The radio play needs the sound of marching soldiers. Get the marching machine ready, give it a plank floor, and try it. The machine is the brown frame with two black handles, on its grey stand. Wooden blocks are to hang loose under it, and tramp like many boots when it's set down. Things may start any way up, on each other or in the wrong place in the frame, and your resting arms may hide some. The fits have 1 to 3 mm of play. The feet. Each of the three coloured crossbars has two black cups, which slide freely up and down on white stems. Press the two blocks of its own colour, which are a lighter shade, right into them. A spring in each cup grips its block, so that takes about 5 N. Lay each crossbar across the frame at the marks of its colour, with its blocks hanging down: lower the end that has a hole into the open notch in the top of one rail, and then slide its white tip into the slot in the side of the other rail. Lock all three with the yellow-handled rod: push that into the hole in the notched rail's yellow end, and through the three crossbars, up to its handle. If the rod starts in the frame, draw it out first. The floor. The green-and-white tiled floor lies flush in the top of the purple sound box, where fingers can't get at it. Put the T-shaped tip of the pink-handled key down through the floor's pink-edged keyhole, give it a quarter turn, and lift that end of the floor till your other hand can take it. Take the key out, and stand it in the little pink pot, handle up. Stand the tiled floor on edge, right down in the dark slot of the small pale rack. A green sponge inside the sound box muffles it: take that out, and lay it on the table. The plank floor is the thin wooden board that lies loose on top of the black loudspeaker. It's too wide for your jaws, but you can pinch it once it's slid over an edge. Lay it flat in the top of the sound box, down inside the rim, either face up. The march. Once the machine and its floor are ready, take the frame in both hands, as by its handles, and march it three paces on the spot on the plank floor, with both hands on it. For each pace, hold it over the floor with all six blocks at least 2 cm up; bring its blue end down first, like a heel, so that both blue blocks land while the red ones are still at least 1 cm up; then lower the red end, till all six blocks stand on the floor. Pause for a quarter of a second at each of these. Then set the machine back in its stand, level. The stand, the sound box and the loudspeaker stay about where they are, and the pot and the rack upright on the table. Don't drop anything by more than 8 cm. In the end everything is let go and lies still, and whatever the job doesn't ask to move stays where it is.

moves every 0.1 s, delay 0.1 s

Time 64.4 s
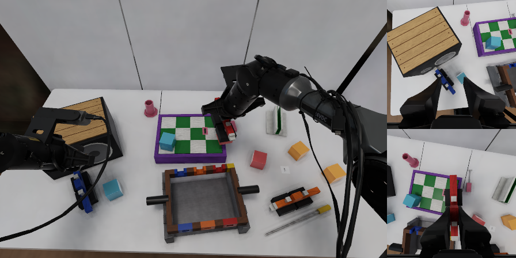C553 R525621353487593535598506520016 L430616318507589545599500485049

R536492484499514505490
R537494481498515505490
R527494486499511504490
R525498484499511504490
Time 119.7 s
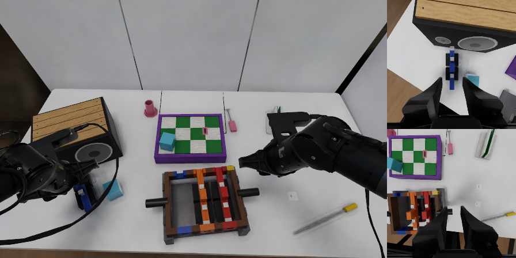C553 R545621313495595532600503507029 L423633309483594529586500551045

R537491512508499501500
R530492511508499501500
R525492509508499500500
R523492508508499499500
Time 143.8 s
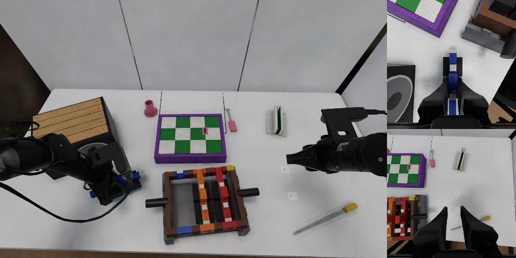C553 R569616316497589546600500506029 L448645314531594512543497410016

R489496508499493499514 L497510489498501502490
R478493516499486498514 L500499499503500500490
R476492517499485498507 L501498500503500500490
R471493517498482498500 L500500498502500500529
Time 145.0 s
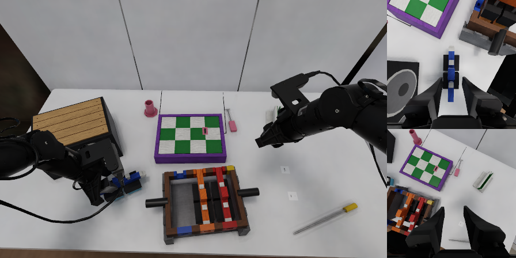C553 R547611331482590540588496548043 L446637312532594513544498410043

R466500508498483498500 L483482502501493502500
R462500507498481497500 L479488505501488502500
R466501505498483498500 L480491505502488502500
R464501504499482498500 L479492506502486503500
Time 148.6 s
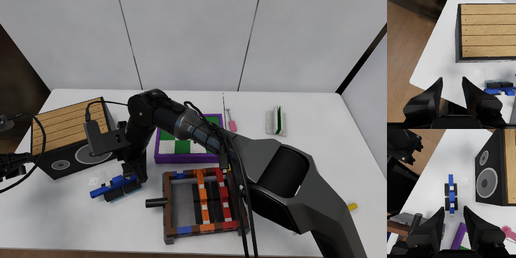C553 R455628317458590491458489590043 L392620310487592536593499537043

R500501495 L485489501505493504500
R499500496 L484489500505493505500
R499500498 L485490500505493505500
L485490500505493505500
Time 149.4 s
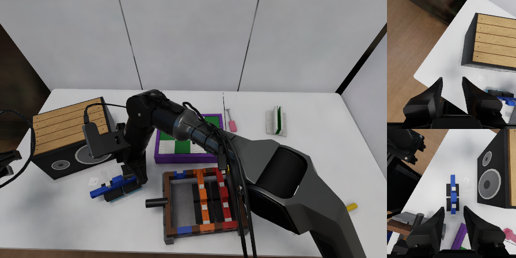C553 R455628316459590490456490589043 L387618308480591537586498552043

L492493504503500504500
L493493504503500504500
L493493504503500505500
L494494504503500504500
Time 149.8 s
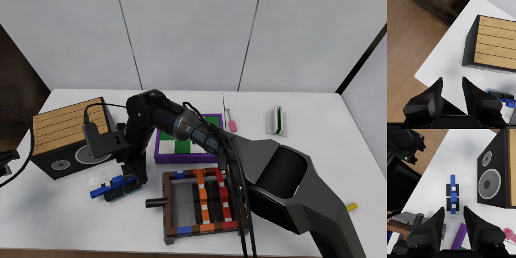C553 R455628316459590490456490589043 L386618308479590537585498553043

L496496503502500503500
L499498501
hold
hold
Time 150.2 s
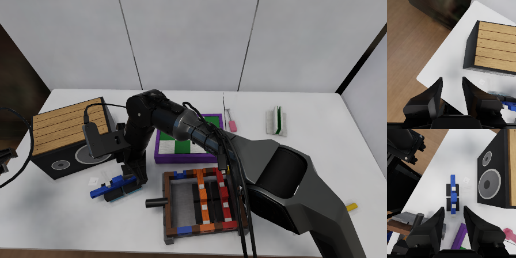C553 R455628316459590490456490589043 L384617309476589539585499553043

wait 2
R494512499
R489522498
R490520498
R488520498
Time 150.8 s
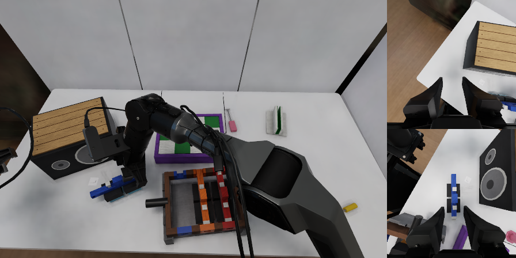C553 R455631315459591489456491589043 L384616309476589539585499553043

R488518499501501502500
R488518499
R491516499
R493514499
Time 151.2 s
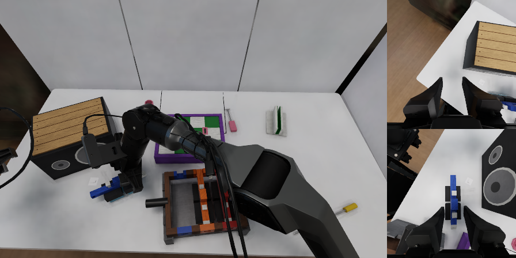C553 R451638315459590489456490589043 L384616309476589539585499553043

R494512499
R494511499
R494509499
R494508499
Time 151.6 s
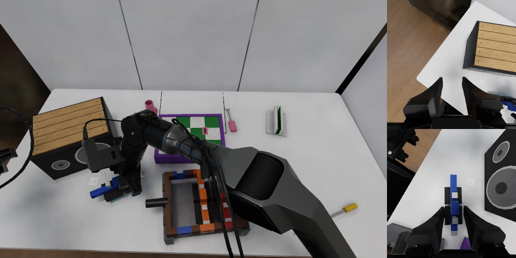C553 R450642314459591489456491589043 L384616309476589539585499553043

R494508500
R493507500
R494504501
R495501501
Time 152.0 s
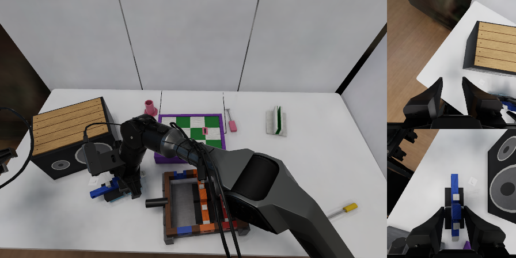C553 R449645314460591489456492589043 L384616309476589539585499553043

R496498501501501502460
R496498501501501502460
R496498501501501502472
R497498501501501502484
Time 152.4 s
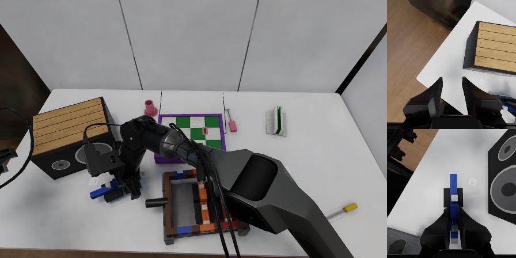C553 R449646314459591489456491589017 L384616309476589539585499553043

R497498501501501502484
R498499501501501501484
hold
hold
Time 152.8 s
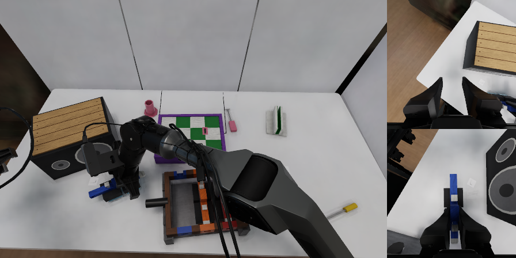C553 R448645314458590490457490590016 L384616309476589539585499553043

hold
hold
R500493500
R500486500
R501477500500501500490
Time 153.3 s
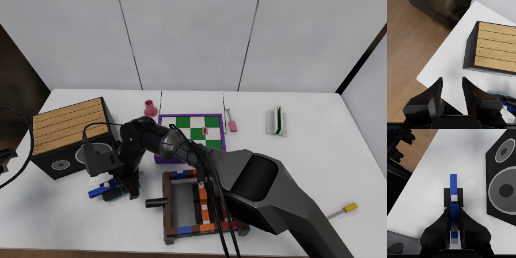C553 R448645314458590490457490590016 L384616309476589539585499553043

R502470500500502500490
R503462501499509499490
R504457501498516499490
R505456502497521499490
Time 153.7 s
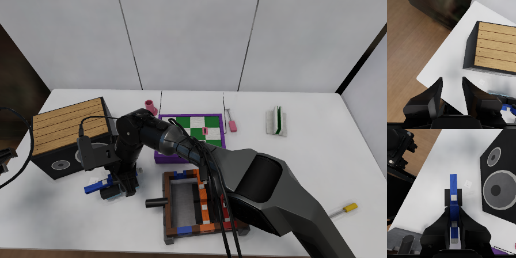C553 R448638314458590492462491592016 L384616309476589539585499553043

R506457502497523500490
R507462502497524500490
R509465501497524500490
R511470500496524499490
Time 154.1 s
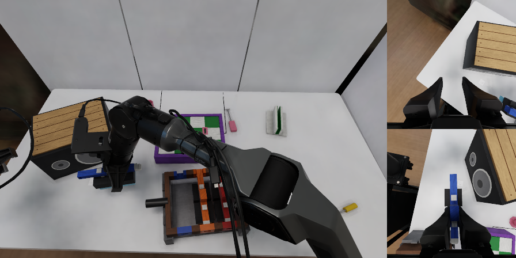C553 R448625314456590500487493599016 L384616309476589539585499553043

R513474499496524499490
R515477499495524499490
R516479499495524499490
R517481499495524499490
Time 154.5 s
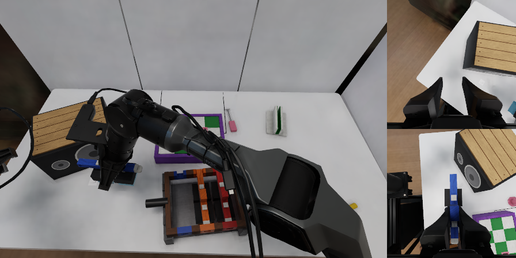C553 R451617313458590507514498599016 L384616309476589539585499553043

R519482499496524498490
R521485498496525498490
R522487498496525498490
R523489497496525498490
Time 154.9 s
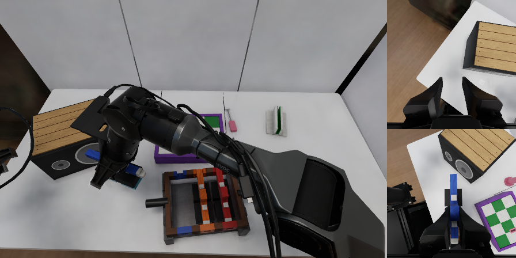C553 R456612312462591514540503592016 L384616309476589539585499553043

R524490498496524498490
R526493497497524498490
R527495497497525498490
R528497497497525498490
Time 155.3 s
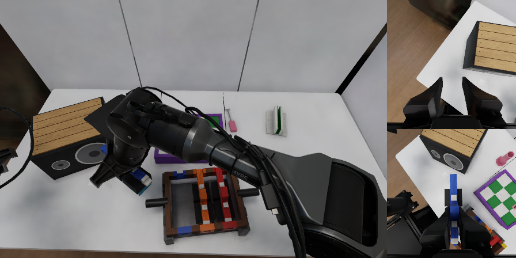C553 R463610309468593519563506577016 L384616309476589539585499553043

R529498497498525498490
R531500497498525497490
R532501497499525497490
R534503497499525497490
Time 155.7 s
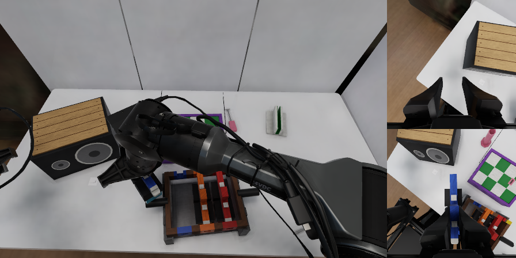C553 R472611307476594523582507557016 L384616309476589539585499553043

R535505497500525496490
R537507497501525496490
R538509496501525496490
R536514497502523496490
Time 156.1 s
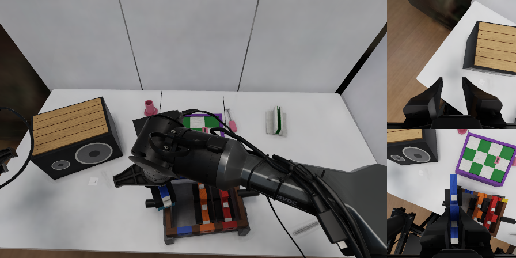C553 R481613304484595527593505536016 L384616309476589539585499553043

R533518498503521496490
R522524501503514497490
R511525504503508499490
R504518505503503500490
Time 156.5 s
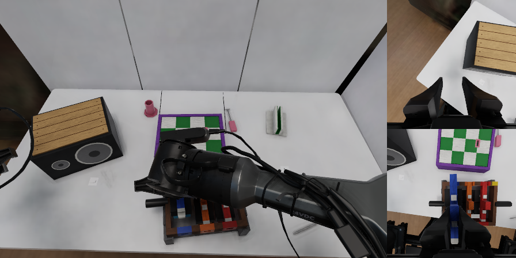C553 R492621301496595530599500512016 L384616309476589539585499553043

R501515505
R500515505
R500516505
R500513505
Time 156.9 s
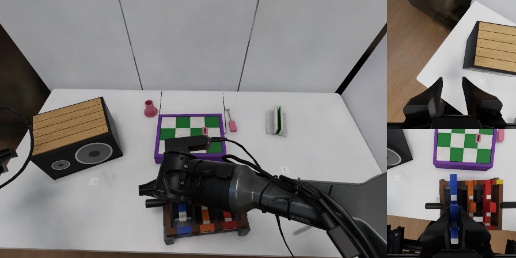C553 R493626301495595531599501510016 L384616309476589539585499553043

R501511505
R501509505
R501509505
R502510505
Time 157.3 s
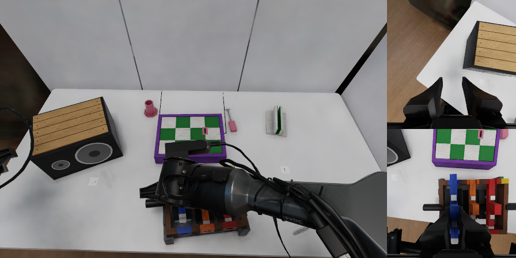C553 R492630301495595531599501510016 L384616309476589539585499553043

R502510505
R502508505
R502505505
R502503505
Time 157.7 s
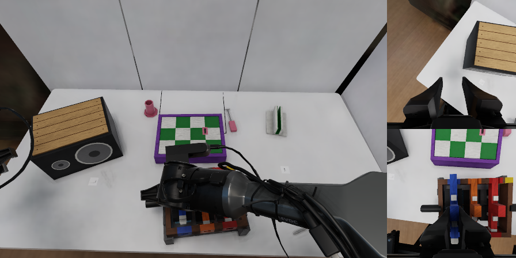C553 R492632301495595531599501511016 L384616309476589539585499553043

R502502505
R502502505
R502502505
R502501504
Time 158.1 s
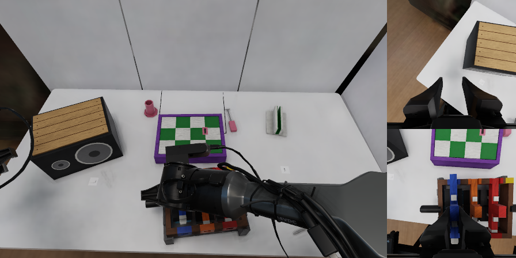C553 R492633301496595532599501511016 L384616309476589539585499553043

R501500503
R501499502
hold
hold
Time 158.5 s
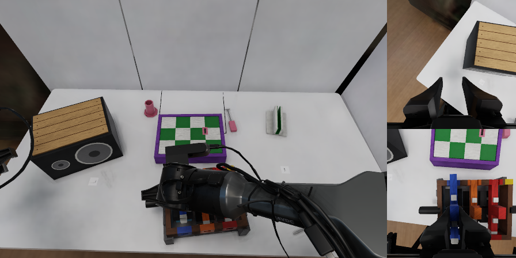C553 R493633302496595532599500511016 L384616309476589539585499553043

hold
R500501501499501499490
R500503501
R500504501
R501504500
R501503500
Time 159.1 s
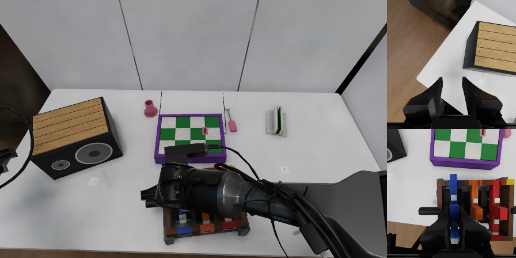C553 R492634302497595532599499511016 L384616309476589539585499553043

R501503500
R501503500
R501503500
R501503500
R501502500
R501502500
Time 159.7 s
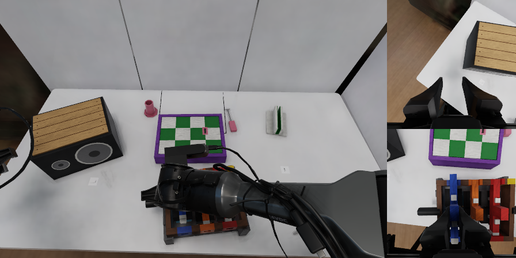C553 R492634302498595532599499511016 L384616309476589539585499553043

R501502500
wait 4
R500502500
R500503500
R500504500
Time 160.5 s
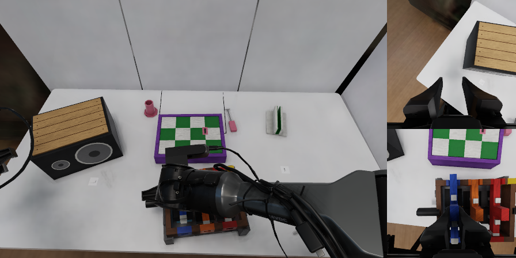C553 R493635302498595532599499510016 L384616309476589539585499553043

R500504500
R500505503
R500505505
R499506505503500500490
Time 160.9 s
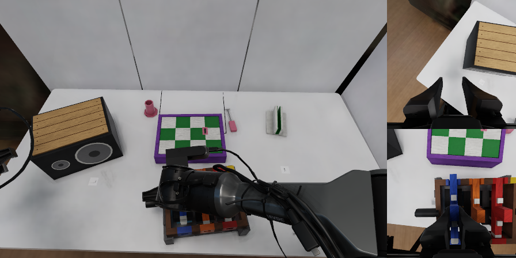C553 R493637302498595531600499510016 L384616309476589539585499553043

R499507504506499500490
R499507502508500501490
R501507499509500501490
R501504497506500500490
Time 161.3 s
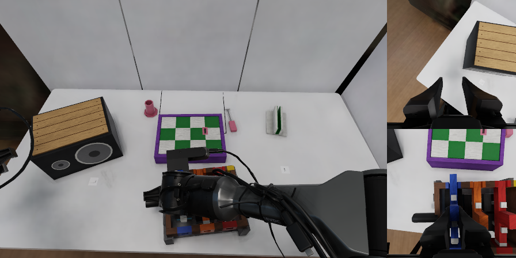C553 R493639304497593537600500510016 L384616309476589539585499553043

R501502496503500499490
R501500496
R501500495
R502500494
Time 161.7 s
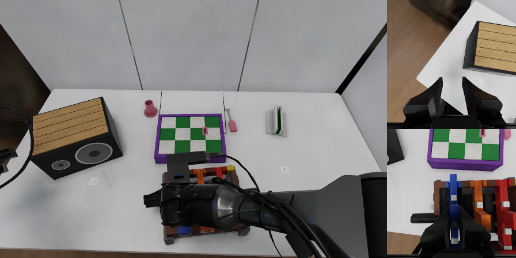C553 R492640304496591541600500509016 L384616309476589539585499553043

R502500493
R502500492
R502500491
R502500492
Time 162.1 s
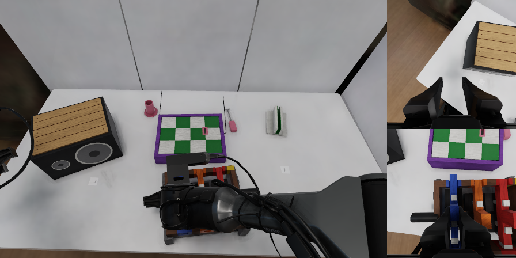C553 R492640303496591541600500509016 L384616309476589539585499553043

R502499493
R502499494
R502499494
R502499494
R502499494
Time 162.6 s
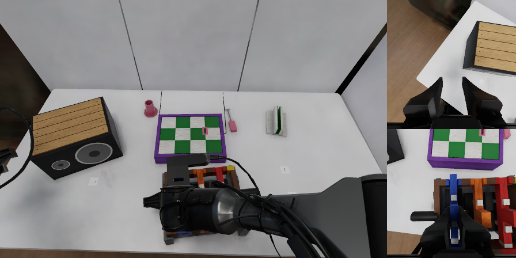C553 R492640303496591541600500509016 L384616309476589539585499553043

R502499496
R501499498
hold
hold
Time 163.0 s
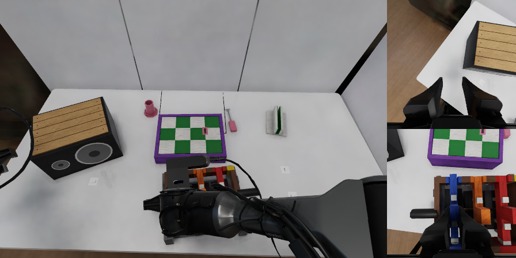C553 R493640301497591541599499510016 L384616309476589539585499553043

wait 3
R501500499
R501500498
R501500495
R502500494
R501500495
R501500498
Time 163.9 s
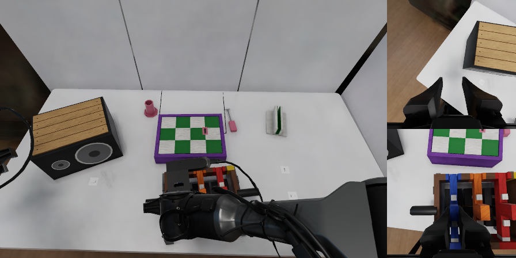C553 R493640300497591541599499510016 L384616309476589539585499553043

hold
hold
R500500500500500500515
R500500501500500500515
R500500501501500500511
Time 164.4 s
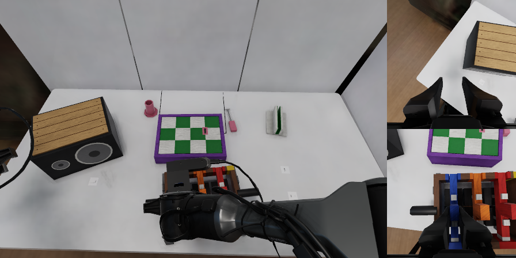C553 R493640299497591541599499510023 L384616309476589539585499553043

R501501501
R501494498
R502486495
R502480493
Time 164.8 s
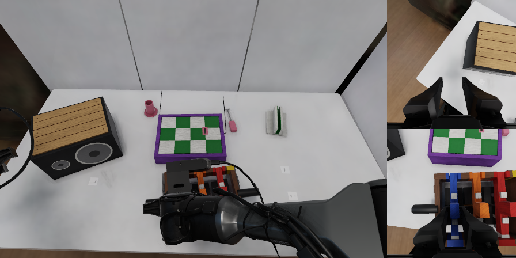C553 R493638298497591541600499510029 L384616309476589539585499553043

R501477491
R499473491499499500494
R497471492499499501494
R493474503500499502500
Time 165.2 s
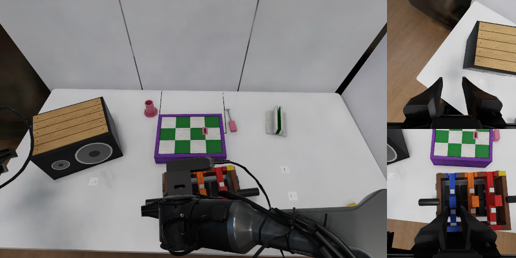C553 R494631295497591541600499509025 L384616309476589539585499553043

R489479514500500503500
R485482527500500505500
R484483536500500506500
R484485540500499505500
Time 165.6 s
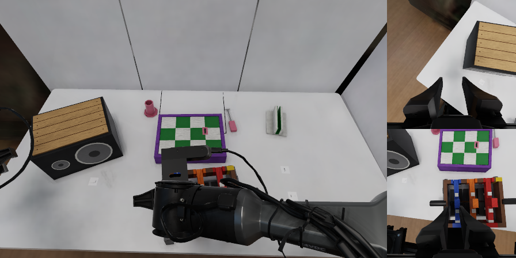C553 R490622299493591541600504509024 L384616309476589539585499553043

R485488542501499505500
R487489543502499504500
R488489545502499505500
R489492535502498504500
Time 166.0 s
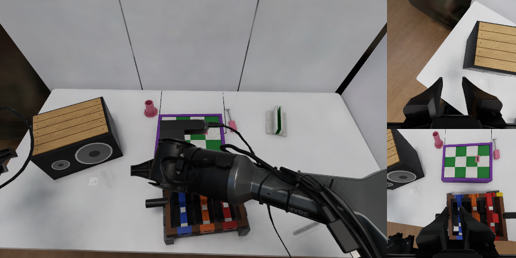C553 R488618312489590542599508507024 L384616309476589539585499553043

R491493536502498504500
R492493540503498504500
R492491546504498505500
R494493539503498504500
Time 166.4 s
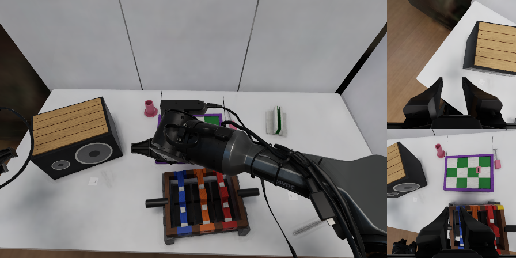C553 R487615323486589543599511508024 L384616309476589539585499553043

R497494539503498503500
R499495542504498503500
R501495547505499503500
R501496539504499503500
